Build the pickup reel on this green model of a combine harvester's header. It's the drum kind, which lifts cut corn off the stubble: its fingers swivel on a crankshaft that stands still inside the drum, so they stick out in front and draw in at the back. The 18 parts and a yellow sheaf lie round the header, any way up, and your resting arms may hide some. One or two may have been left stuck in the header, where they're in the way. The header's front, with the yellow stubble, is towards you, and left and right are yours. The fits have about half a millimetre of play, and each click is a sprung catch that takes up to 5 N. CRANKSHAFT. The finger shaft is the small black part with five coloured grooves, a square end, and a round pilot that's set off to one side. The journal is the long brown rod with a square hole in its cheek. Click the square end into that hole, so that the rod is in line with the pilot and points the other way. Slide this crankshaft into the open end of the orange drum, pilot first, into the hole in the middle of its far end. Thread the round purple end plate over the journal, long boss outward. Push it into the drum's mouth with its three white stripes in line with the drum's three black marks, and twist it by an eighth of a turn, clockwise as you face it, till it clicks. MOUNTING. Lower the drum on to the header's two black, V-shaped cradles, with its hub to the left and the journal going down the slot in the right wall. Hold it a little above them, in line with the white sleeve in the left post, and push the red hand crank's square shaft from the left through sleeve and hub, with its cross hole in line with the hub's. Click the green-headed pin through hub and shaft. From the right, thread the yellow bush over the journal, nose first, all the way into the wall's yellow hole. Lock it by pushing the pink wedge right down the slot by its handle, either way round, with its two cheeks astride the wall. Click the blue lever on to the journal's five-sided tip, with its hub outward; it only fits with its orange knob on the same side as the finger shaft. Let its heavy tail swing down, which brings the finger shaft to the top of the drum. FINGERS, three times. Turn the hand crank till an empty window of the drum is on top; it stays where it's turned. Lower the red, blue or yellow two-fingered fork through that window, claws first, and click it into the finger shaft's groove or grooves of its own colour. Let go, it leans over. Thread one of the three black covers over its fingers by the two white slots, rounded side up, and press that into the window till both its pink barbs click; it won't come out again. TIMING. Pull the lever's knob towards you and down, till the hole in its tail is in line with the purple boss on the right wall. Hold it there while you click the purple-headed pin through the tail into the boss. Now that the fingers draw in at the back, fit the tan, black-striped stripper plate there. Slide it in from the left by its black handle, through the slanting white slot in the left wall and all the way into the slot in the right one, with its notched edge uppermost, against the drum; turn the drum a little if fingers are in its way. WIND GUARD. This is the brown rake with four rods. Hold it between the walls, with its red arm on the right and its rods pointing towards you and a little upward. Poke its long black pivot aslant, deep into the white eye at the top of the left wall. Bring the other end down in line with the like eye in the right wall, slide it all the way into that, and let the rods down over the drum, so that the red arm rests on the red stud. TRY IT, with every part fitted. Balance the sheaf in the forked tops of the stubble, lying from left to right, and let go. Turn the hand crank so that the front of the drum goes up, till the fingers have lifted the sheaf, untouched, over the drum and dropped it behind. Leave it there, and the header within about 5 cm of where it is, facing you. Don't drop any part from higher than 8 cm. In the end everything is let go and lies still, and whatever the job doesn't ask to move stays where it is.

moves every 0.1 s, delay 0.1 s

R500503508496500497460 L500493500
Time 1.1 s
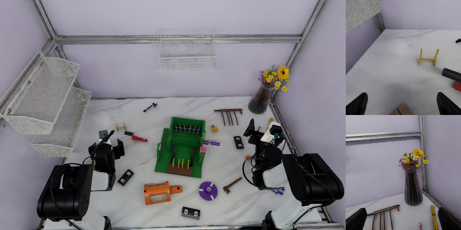C551 R598671379523485596597512479095 L424702371469536588595512528096

R499506515492499493460 L500485500
R499508526487498488460 L500471501
R499508534485497484460 L500458503
R498508534483496483460 L500451504
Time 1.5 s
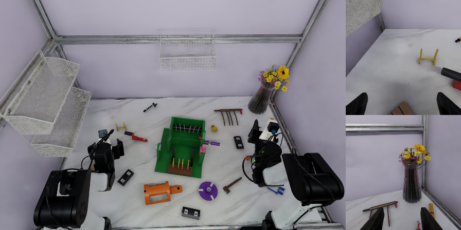C551 R599674385522492597598503479028 L424696371470536588595512528096

R498511531481495483471 L500453501
R497513524483495486488 L500468498
R498511523483494485500 L501471501493502502460
R498508524482493484500 L501472504490504504460
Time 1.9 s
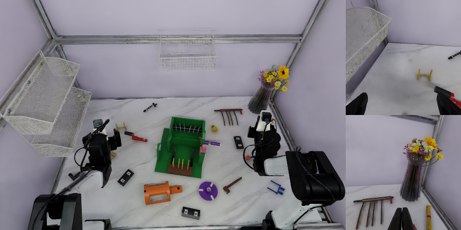C551 R598678393518506598598485483000 L424682372469533589595512528078

R499505525481492482500 L502472510486508508460
R499504524480490482500 L503474513484512512460
R499505519479489482500 L502482512481514514460
R499505515478488483500 L502490510478516514471
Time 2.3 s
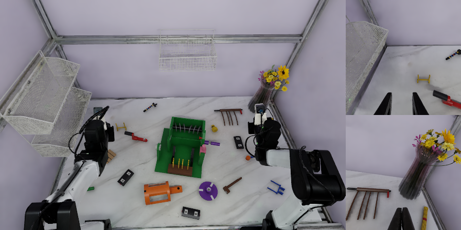C551 R599681401513522597594467495000 L425670377474540588596522519013

R499502511479487483500 L503494507477518514487
R498499507479486484500 L504493504477519514500
R498496502479485485500 L505489500478520513500
R497493498480484486500 L505488497478521512500
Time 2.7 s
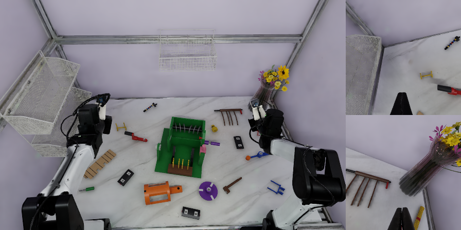C551 R600683404507541591588454514000 L425665381481553583593536498000

R497490493480482487500 L505487492479522511500
R496489489481482488500 L506488488479523510500
R495487484481481490500 L508488483479524509500
R493485479481480491500 L509487480479525508500
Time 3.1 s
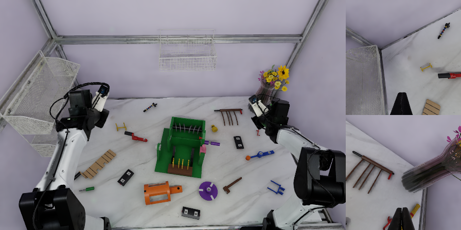C551 R600682404501555584579449533000 L425658381489563577587543477000

R492482474482479493500 L511486475480526507500
R491479470483479494500 L512486471481527505500
R489477465483479495500 L514487466481528503500
R487476461483478497500 L515488462482528502500
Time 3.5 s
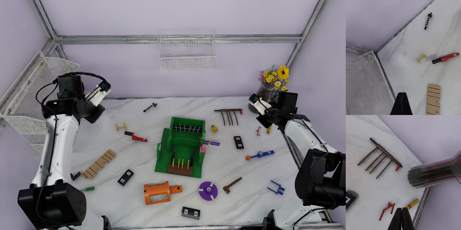C551 R600679398493569572568450554000 L426649377500574568576544452000

R485474457484478499500 L517493459483529500500
R485473452485478500500 L520498455483530499500
R482472448486479502500 L521507456485530497500
R481470447486479503500 L522512458487530495500
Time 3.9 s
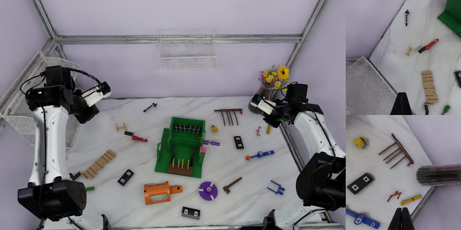C551 R599672389484579559555457572000 L428644368514581556559539429000

R482475457490483503500 L518513467490523495500
R481474456491484505500 L517512471492521494500
R480476453490484506500 L517513474494520493500
R482475457492486506500 L516513476494517493500
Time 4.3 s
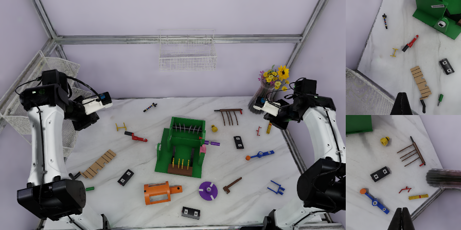C551 R596666377474585546542467585000 L432648359528585544541531414000

R482472459494487506500 L514510479496515493500
R482476461494488506500 L514504481498512493500
R483476464495489506500 L512502483499510493500
R485479470497491506500 L511500485499508494500
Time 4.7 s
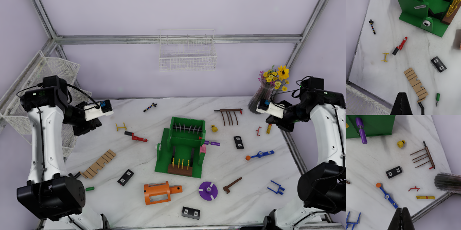C551 R594661369469587539535473590000 L433651356535586538533527409000

R486481473497493506500 L510496487499506495500
R486483476498494506500 L509495488500504496500
R487482478498494506500 L508495489499502496500
R488482480499495505500 L507495490499502496500
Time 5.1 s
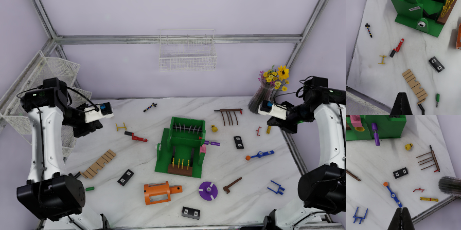C551 R592658364465587534530476592000 L434652355538585536529526408000

R489484483500496505500 L507495490499501496500
R489485483499496505500 L506495491500501497500
R489485483499496505500 L505495493
R489483482500496505500 L503498496
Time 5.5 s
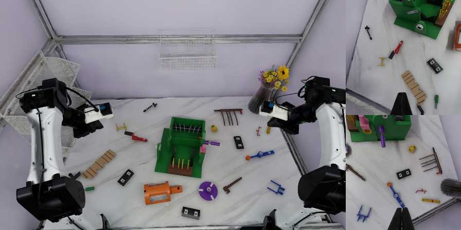C551 R591656362463587532528478593000 L435651354540584536528526408000

R490485485500497505500
R491487486500498505500 L500503501
R491487488500498504500 L499502502
R492488490501499504500 L499502502
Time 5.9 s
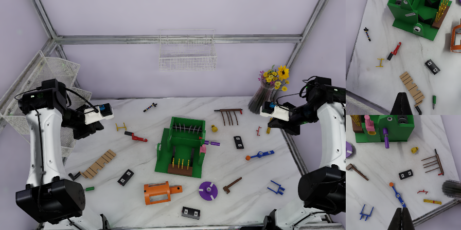C551 R591655360462587530526479594000 L436650352541584536528525408000

R492488490501499504500 L499501502
R492488491501499504500 L499501502
R493489492501499503500 L499501502
R495492495 L499501502
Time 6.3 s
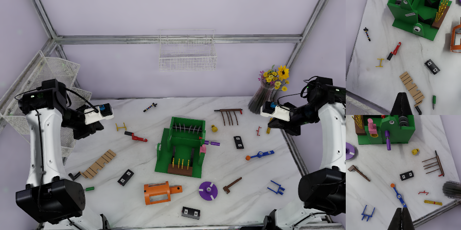C551 R590654359460586531526479594000 L436650352541584536528525407000

R497497497 L499501502
L499501502
L499501502
L499501502
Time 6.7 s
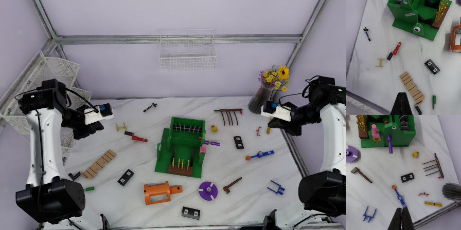C551 R588652357458585531526479594000 L436650352541584535528525407000

R501502501 L499501502
hold
hold
hold
hold
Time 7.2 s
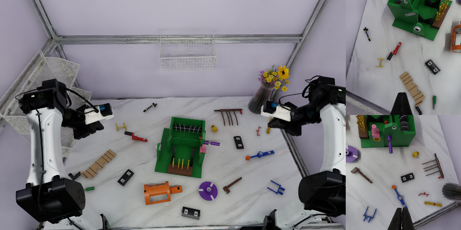C551 R588652357458585531526479594000 L436651353541584535528525407000

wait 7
R497507504498499502530
R493511508497499504530
R485521514495497507520
R478529520493496510500
R479524518494497509500
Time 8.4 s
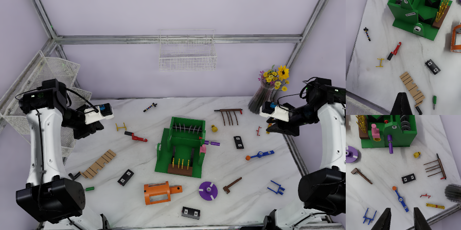C551 R586657360455585527525483595029 L436651353541584535528525407000

R476525517494498510500
R474525516494498510500
R469530517493497512500
R467534517491497512500
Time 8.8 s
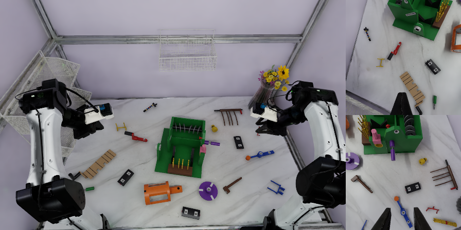C551 R581664363448583521523490597029 L436651353541584536528525408000

R467535514491498512500
R466533512491498512500
R466532509491498512500
R466532508490498512500
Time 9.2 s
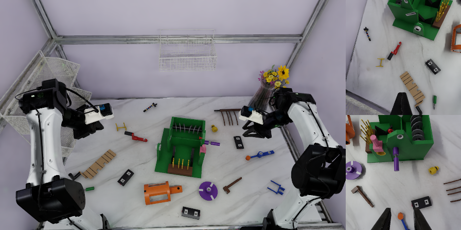C551 R572676366440579510519502598029 L436651353541584536528525408000

R470528505491499510500
R473524503492499509500
R476519502493500508500
R479516501494500507500
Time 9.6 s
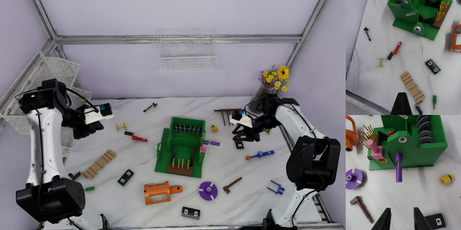C551 R563686367433575502516512598029 L436651353541584536528525408000

R484511501495500505500
R486510500495500505500
R486509500496500504500
R486510498495500504500
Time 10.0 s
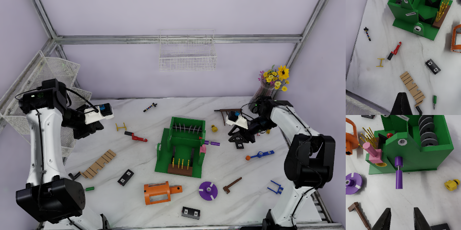C551 R560688367431573501516514598029 L436651353541584536528525408000

R486510497495499504500
R487509498496500503500
R487509499496500503500
R487509499496500502500
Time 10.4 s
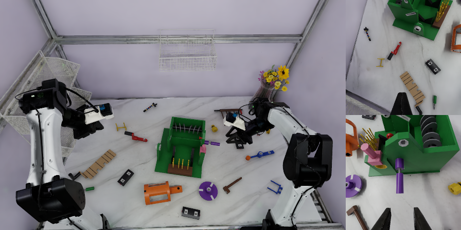C551 R558690367431572500515515598029 L436651353541584536528525408000

R489506499497500502500
R491506499496500502500
R493505498496500502500
R494504498496500502500
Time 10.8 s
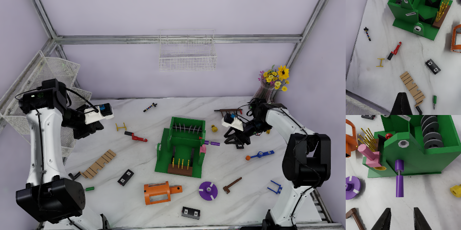C551 R557692367431572500515515598029 L436651353541584536528525408000

R494503498496500502500
R494503498496500502500
R494503498497500502500
R496501498
R498499499
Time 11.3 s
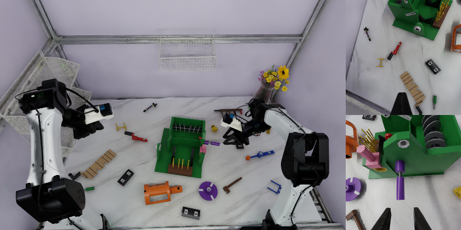C551 R556692367430571498515518597029 L436651353541584536528525408000

hold
hold
hold
R494506499495499502500
R488511499492499503500
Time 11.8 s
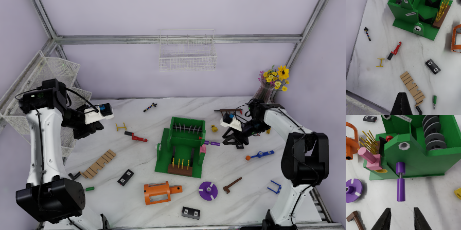C551 R555692367429570497515519597029 L436651353541584536528525408000

R488510499491499503500
R488506500495499502500
R490501502
R491499503
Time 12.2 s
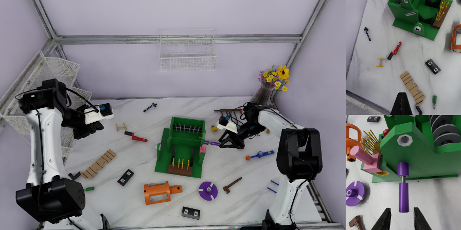C551 R552697365428568490513528595029 L436651353541584536528525408000

R492501504
R493504503
R493505502
R495504502
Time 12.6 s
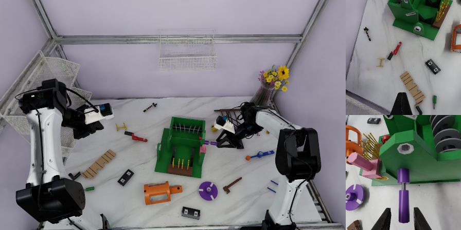C551 R549698365427568490513528595029 L436651353541584536528525408000

R495503502
R496504503
R497503502
R498502502
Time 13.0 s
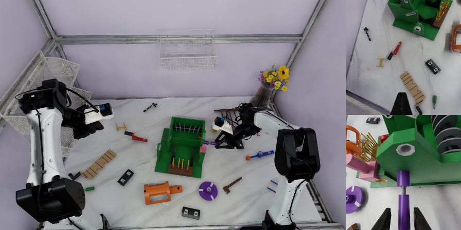C551 R547699365427568490513528595029 L436651353541584536528525408000

R499501502
hold
hold
hold
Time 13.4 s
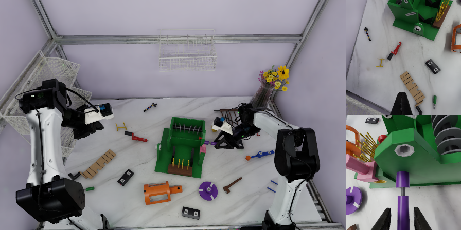C551 R547700366427568491514528595029 L436651353541584536528525408000

hold
R500500500501500500471
R500500500501500500471
R500499500500500500486
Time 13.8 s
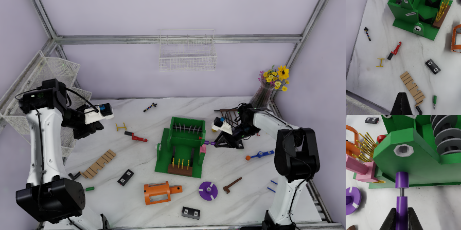C551 R547700366427568491513527595014 L436651353541584536528525408000

R500499500500500500486
R500499500500500500486
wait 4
R503500499500500500508
R505501499
R507500499
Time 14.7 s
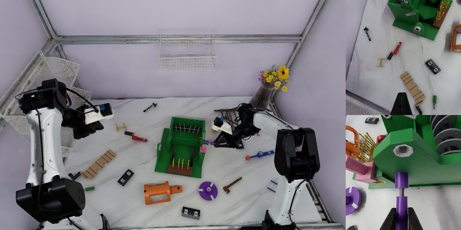C551 R547700366427568491513527595014 L436651353541584536528525408000

R509501498
R512501497
R516501496
R518501495
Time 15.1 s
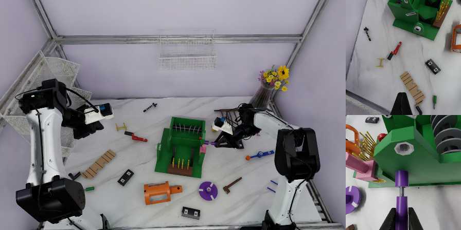C551 R548700366427568491513526596015 L436651353541584536528525408000

R517501496
R514501496
R513501496
R513501496
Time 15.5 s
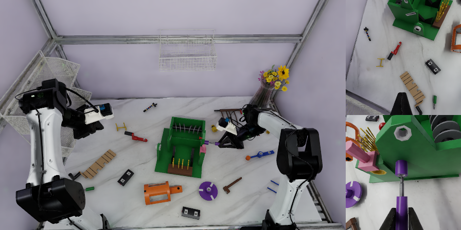C551 R552700365427568491513526596015 L436651353541584536528525408000

R513501496
R511501497
R508501497
R505502498
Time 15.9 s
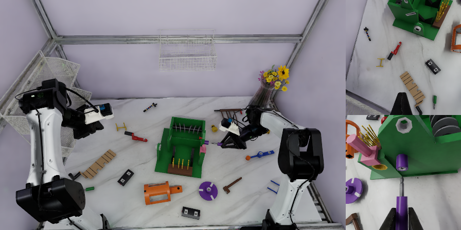C551 R555700365427567491513526596015 L436651353541584536528525408000

R504502498
R505502499
R504502499
R504502499
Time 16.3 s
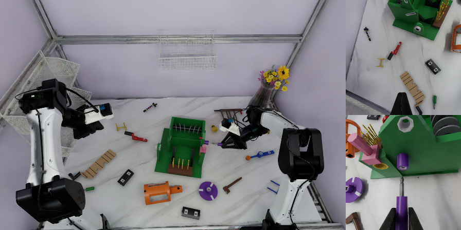C551 R555700364427567491513526596015 L436651353541584536528525408000

R503502499
R502501500
R501501500
hold
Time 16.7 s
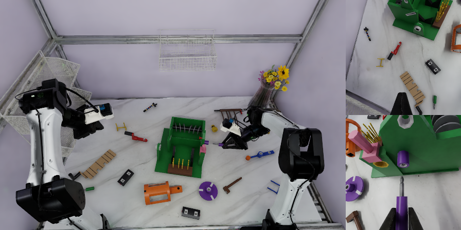C551 R556700364427567491513527595015 L436651353541584536528525408000

hold
hold
R506502499502499499490
R511505496503499499490
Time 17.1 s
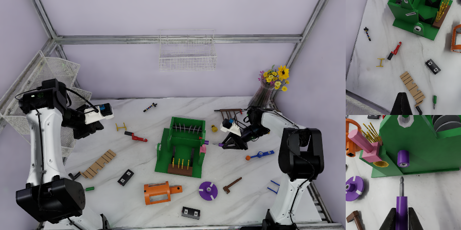C551 R556700364427567491512527595014 L436651353541584536528525408000

R517515489508496498490
R519525481513492496490
R519529476518489495490
R517523481523488494490
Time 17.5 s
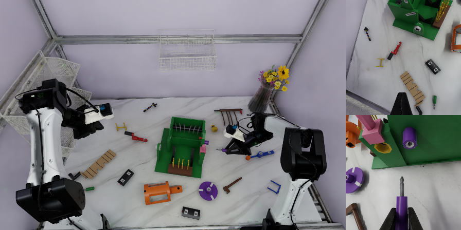C551 R560707358427567489510526596014 L436651353541584536528525408000

R514513490523489495490
R510512497521491495490
R507513501517493495490
R505514500514495496490
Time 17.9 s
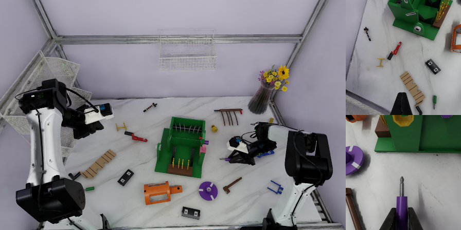C551 R564713352429570493502512599014 L436651353541584536528525408000

R504511503511497496490
R502509505509498497490
R501507506507499497490
R501507505505499498490
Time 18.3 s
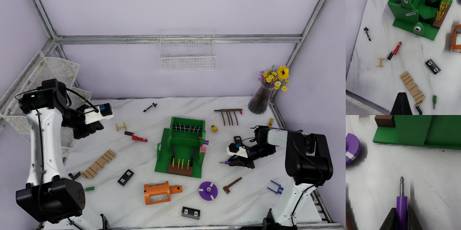C551 R565718352430571495499505600014 L436651353541584536528525408000

R500509503504499498490
R499511501503499498490
R499513500
R499510500
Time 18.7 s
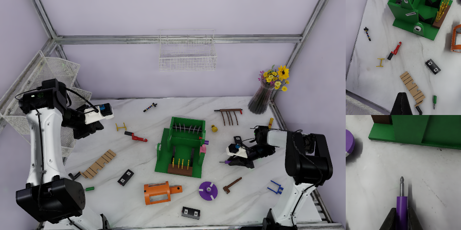C551 R565720353430572497499502600014 L436651353541584536528525408000

R500507500
R500504500
R500504499
R500504499
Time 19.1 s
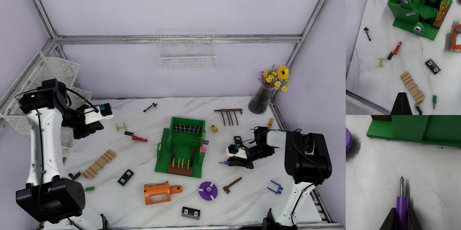C551 R565720353430572498499501600014 L436651353541584536528525408000

R500504499
R500503499
hold
hold
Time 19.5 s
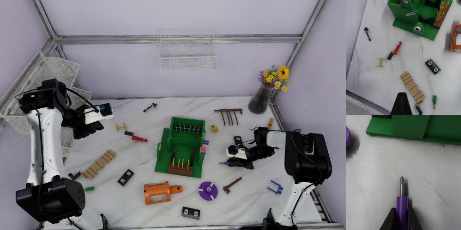C551 R565721353431572498498501600014 L436651353541584536528525408000

hold
R499502500
R499504500
R499505500
R499507500
R500507500
R500507500
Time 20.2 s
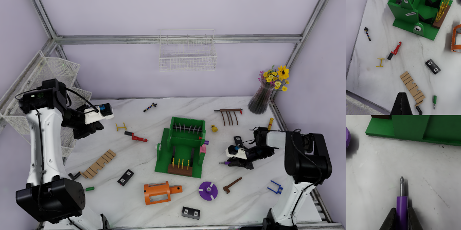C551 R565721353430572499499500600014 L436651353541584536528525408000

R500507499
R500507499
R500507499
R501507499
R501507499
R501507499
R500503499
R500499500500500500490
R500500500500500500514
R500500500500500500512
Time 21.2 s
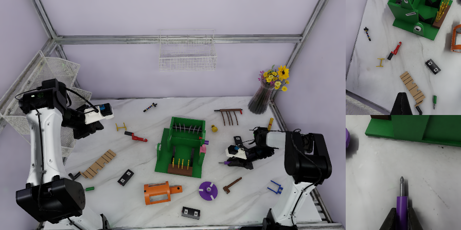C551 R565721353430572499499500600015 L436651353541584536528525408000

R500500499500500500510
R500500497
R500500497
R500500497
